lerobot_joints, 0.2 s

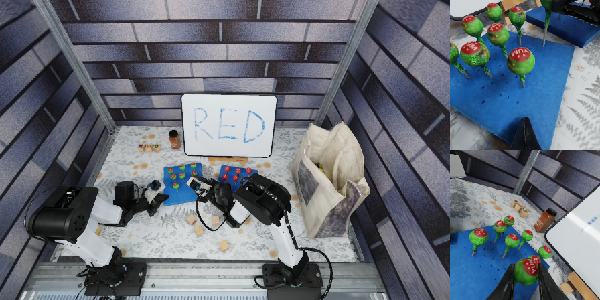R joints 47 119 38 76 0 -28, 335 52 101, 68 72 -10, 67 -57 47, 27. L joints -3 94 15 38 41 32, 292 181 30, 54 -68 -50, -80 -60 -4, 0. Camera -142 -76 873, 64 0 -77, 0 -100 0
{"right_j1.pos": 46.9, "right_j2.pos": 119.4, "right_j3.pos": 38.3, "right_j4.pos": 76.0, "right_j5.pos": 0.4, "right_j6.pos": -28.5, "right_grip.pos": 28, "left_j1.pos": -2.7, "left_j2.pos": 94.0, "left_j3.pos": 15.1, "left_j4.pos": 38.3, "left_j5.pos": 41.1, "left_j6.pos": 32.4, "left_grip.pos": 0}

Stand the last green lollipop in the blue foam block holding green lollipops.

{"right_j1.pos": 47.0, "right_j2.pos": 119.7, "right_j3.pos": 38.7, "right_j4.pos": 74.4, "right_j5.pos": 0.6, "right_j6.pos": -30.2, "right_grip.pos": 0, "left_j1.pos": -2.8, "left_j2.pos": 94.6, "left_j3.pos": 14.7, "left_j4.pos": 35.9, "left_j5.pos": 40.4, "left_j6.pos": 32.1, "left_grip.pos": 0}
